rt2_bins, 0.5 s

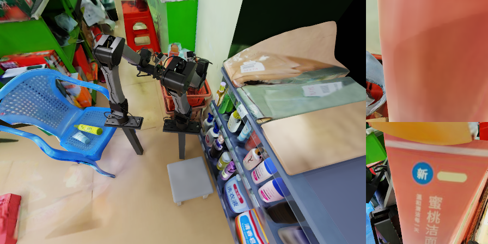R 294 -102 177, 55 84 -6, 75 -52 -41, 63. L 290 -59 116, -10 -97 -22, -92 0 40, 45. Camera -498 -226 786, 56 6 -83, 10 -99 0

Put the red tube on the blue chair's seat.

0 126 125 128 128 128 123 78 125 151 137 128 133 137 150
